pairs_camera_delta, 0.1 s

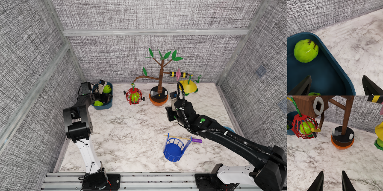R 146 66 782, -29 -28 91, 93 -30 20, 31. L -270 -8 1019, 43 -15 89, 87 33 -36, 85. Camera 887, -1 -64 -77

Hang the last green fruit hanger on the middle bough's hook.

R: position x=+26 y=-4 z=+3 rotation rx=+1.1 ry=-1.5 rz=-0.9 grip=+1 | L: position x=-23 y=-18 z=-4 rotation rx=+3.0 ry=-6.0 rz=-4.8 grip=+1
